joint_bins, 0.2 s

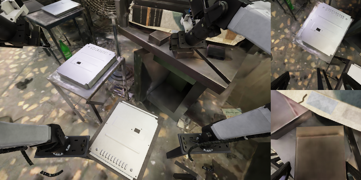R joints 18 84 85 -58 7 11, 355 -214 240, 55 5 -83, 9 -100 0, 93. L joints 12 76 98 -82 6 11, 278 351 307, 49 -1 -87, -1 -100 1, 93. Camera -90 6 563, 56 -3 -83, -2 -100 1

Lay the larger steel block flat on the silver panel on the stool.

128 130 126 132 128 128 255 128 128 128 128 128 128 255
